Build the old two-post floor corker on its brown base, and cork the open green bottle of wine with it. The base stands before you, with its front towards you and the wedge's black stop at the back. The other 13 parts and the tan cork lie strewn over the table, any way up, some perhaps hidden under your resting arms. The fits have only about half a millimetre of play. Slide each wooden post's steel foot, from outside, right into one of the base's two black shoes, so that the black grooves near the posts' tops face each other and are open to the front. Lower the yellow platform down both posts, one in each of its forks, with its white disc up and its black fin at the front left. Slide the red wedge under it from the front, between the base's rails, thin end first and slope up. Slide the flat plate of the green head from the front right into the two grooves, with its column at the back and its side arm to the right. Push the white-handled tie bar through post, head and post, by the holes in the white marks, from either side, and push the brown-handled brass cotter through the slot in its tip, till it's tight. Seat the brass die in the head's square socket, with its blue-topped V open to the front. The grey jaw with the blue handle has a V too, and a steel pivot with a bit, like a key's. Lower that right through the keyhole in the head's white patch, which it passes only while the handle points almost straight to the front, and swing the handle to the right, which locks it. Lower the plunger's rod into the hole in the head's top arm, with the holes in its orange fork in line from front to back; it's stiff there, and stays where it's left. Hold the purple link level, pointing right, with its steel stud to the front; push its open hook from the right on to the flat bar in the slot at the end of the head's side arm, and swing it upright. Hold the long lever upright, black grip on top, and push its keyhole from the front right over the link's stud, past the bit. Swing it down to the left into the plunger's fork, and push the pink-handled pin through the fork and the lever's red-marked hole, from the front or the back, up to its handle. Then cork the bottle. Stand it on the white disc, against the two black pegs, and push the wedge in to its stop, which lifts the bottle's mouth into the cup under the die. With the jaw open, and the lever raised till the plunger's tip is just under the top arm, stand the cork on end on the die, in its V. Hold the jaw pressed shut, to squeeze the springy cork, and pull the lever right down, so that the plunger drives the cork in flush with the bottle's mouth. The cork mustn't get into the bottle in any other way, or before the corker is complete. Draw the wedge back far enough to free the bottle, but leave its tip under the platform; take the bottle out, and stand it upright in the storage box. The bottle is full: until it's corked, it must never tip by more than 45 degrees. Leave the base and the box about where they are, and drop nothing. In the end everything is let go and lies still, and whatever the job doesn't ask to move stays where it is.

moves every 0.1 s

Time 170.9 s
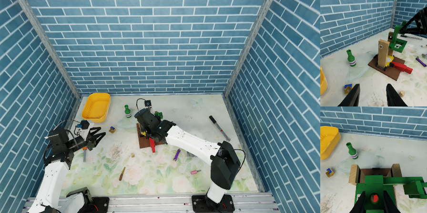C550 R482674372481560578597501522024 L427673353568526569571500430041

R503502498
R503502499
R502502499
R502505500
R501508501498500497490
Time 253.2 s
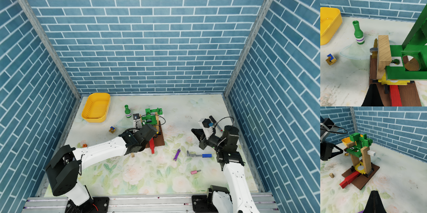C550 R538674354431527567569501572000 L469690368487557581599500516000

L501502499
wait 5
L501502502
L502503503
L501503505
L499503508
L499503509
L501503510
L501504511
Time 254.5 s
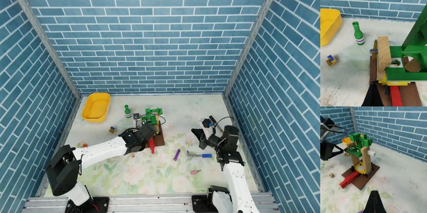C550 R538674354431527567569501572000 L469690368486556582599501516000

L502504512
L502504512
L502503512
L503501511
L503501510
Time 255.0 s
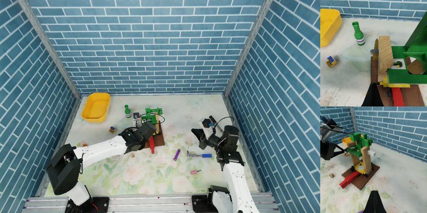C550 R538674354431527567569501572000 L468691370486557581599502515000

L503501509
L503501509
L503501509
L503501509
L502500508
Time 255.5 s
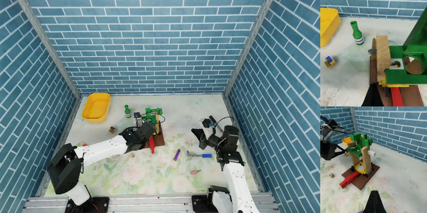C550 R538674354431527567569501572000 L469691370487558580599502514000

L500499507
L500497506
L501496504
L501496503
L501496502
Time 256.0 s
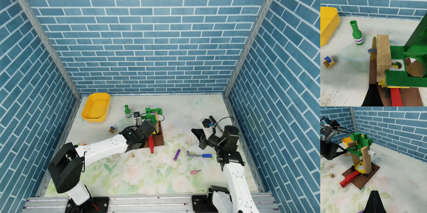C550 R538674354431527567569501572000 L469692371487558580599501515000

L501496502
L502497502
L501499499
L500503495
L500503495
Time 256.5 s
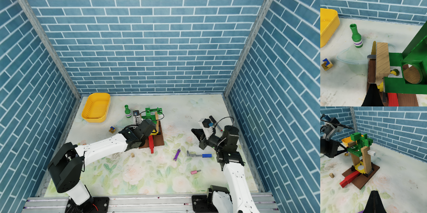C550 R538674354431527567569501572000 L469690373488557582599498516000

L499503495
L499503496
L498503496
L499500491
L501498485499500501500
L502495480
L502492478500499498500
L501480473500501497500
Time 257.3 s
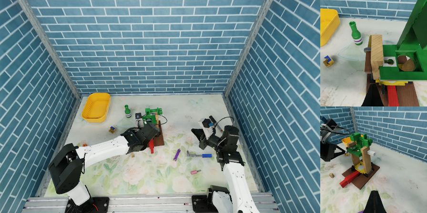C550 R538674354431527567569501572000 L472690368487557582599501515000

L501469469499502497500
L487472478500510496540
L475481489501516496540
L464499500501523497539
L467508509502527498515
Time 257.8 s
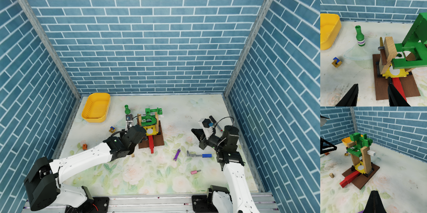C550 R538673354431527567569501572000 L461684363498556583600498504049

L477513511503530497508
L484511510505531497500
L491506507506528496500
L491503506508527495500
L489503506509526495500
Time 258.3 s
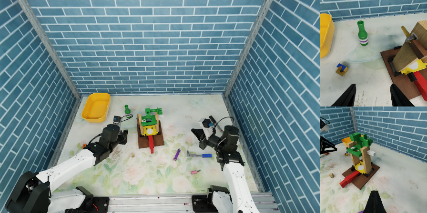C550 R538673354431527567569501572000 L445693367516556581598498482053

L489503504508524496500
L489502503509524496500
L489502502511526496500
L491500500511523496500
L490502498511524497500
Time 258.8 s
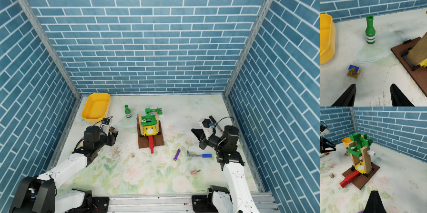C550 R538673354431527567569501572000 L431699369528552581595498468053

L490504499511525497500
L492506497510523498500
L490508497510521498500
L490507497511521497500
L487507498510520497500
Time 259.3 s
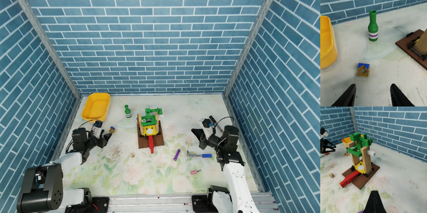C550 R538673354431527567569501572000 L420706370539548578590499455053

L484512501510518497500
L490511504511518496500
L492509507511517496500
L496499508512515497500
L506492511512513498500
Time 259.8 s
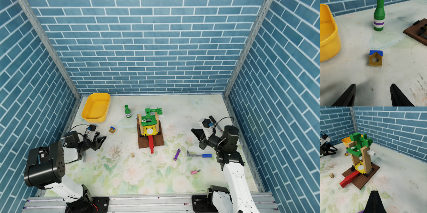C550 R538673354431527567569501572000 L410717373547545576585498448053

L513492512510511498500
L516496511508509497500
L515497509506508496500
L515496507505507496500
L513494507505506496500
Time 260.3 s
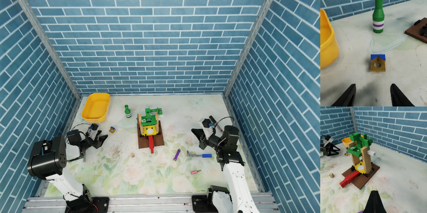C550 R538673354431527567569501572000 L412719377550542575583502444053

L513494506504506496500
L512496506503505496500
L511497506502505496500
L510496504502504496500
L508495501502504496500
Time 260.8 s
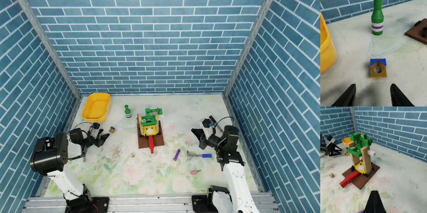C550 R538673354431527567569501572000 L413720379552541575582502443053

L508494499502503496500
L508495499502504496500
L507495498502504496500
L508496498501504496500
L508495497501504496500
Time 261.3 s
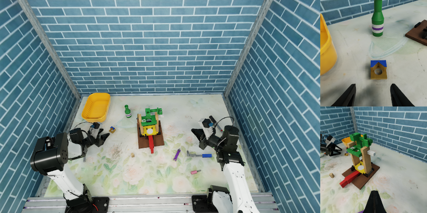C550 R538673354431527567569501572000 L414719380552540575582502443053

L507496497501503497500
L505497498501503498500
L503499498
L501501498
hold
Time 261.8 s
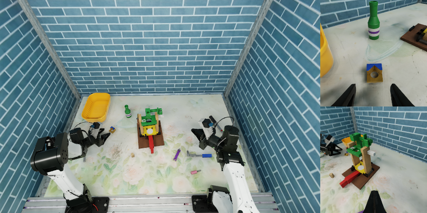C550 R538673354431527567569501572000 L415718379556537574580500440053

L499502499
L499502499
L499502499
L499502499
L499502499
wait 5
L504503507500497501500
L508505512501494501500
L508505514501493501500
L506503515501494500500
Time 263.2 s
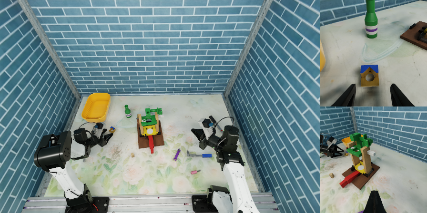C550 R538673354431527567569501572000 L419721381554539574581500441053

L501500516502494500500
L500499515502495500500
L502497516502497500500
L500494515503497500500
L501494515503498500500
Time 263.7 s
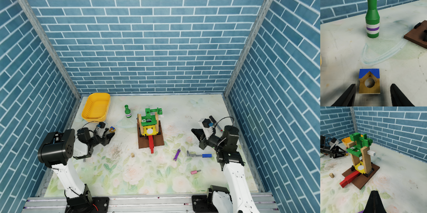C550 R538673354431527567569501572000 L421723383553539575582500443053

L501496513502498500500
L502496513
L501495511
L499495510
L498494509
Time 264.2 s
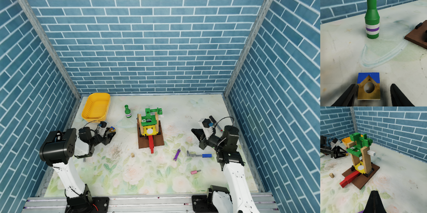C550 R538673354431527567569501572000 L422724385553539575582501442053

L498494509
L498494508
L498494508
L498495507
L499497504
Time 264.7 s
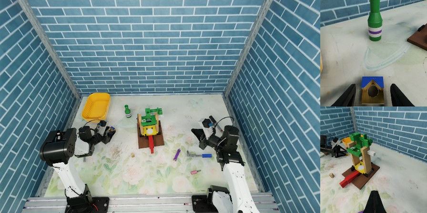C550 R538673354431527567569501572000 L421723387552538577583501444053

L500499502
hold
L500500499500500500460
L500500500500500500460
L500500500500500500465
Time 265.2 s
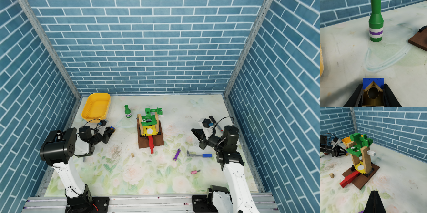C550 R538673354431527567569501572000 L421722387551538577583501444031

L500500499500500500470
L500500499500500500470
L500500499500500500470
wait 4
L500494499
L500488499499500500490
L500478498497500499490
L499469498495499499490
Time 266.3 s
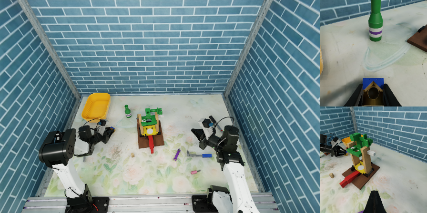C550 R538673354431527567569501572000 L421721386551540576583499444031

L500462497492494501490
L501462497489488502490
L513461492486483503490
L523461487484481504490
L529457482485478504490
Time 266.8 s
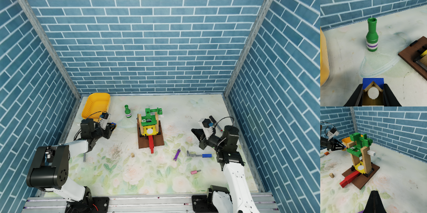C550 R538673354431527567569501572000 L429704384541550577589497454031

L528453480488475505490
L524456478490473505490
L522460476492471504490
L521463474495470504490
L520463472498470503490
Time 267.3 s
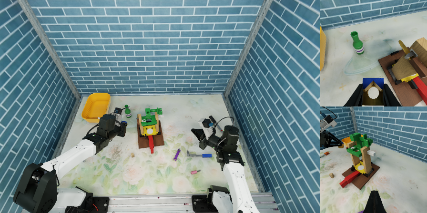C550 R538673354431527567569501572000 L450688374522558578596499473031

L517466475502472502490
L513467480505473501490
L508471484507475500490
L512478487508477500490
L517484487508479501490
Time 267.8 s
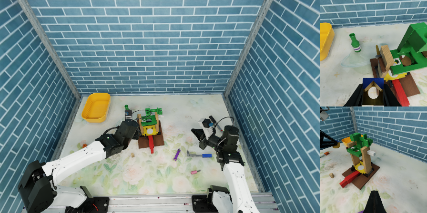C550 R538673354431527567569501572000 L464680366506555583600500493031

L520486487509480501490
L523486488510482501490
L522485489512484500490
L523486490512485501490
L512487494510488501490
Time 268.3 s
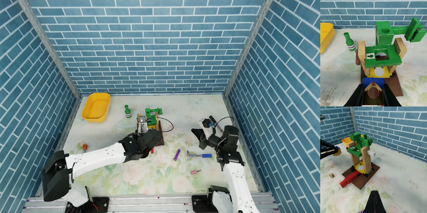C550 R538673354431527567569501572000 L480679360496548588600500504031

L510489504510489501490
L506491511509491501490
L509491516509492502490
L509491514508494501490
L502488515507494501490
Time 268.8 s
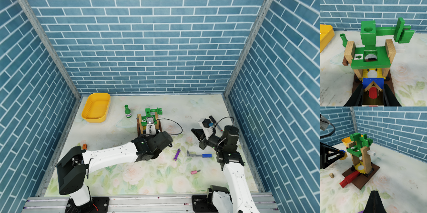C550 R538673354431527567569501572000 L487682362492543590600500509031

L496486515506495501490
L493486515506495501490
L490488516505495502490
L490490516504496502490
L491491514504497503490
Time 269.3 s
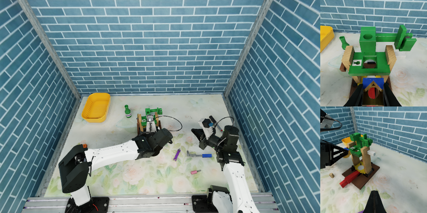C550 R538673354431527567569501572000 L487681366491541591599498511031

L492491514503497503490
L493493511503497503490
L493494508502498504490
L495493506502498503490
L495493505502498503490
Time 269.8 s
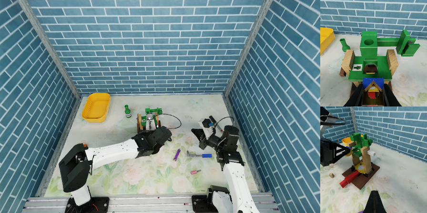C550 R538673354431527567569501572000 L486680368490540591599498512030

L494493504502498503490
L494493504502498503490
L495493504502498502490
L496494503502498501490
L497494502
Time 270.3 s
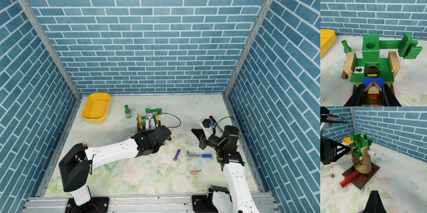C550 R538673354431527567569501572000 L485680369488539591599500513030

L498496501
L499498500
hold
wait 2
L500499502
L500499505
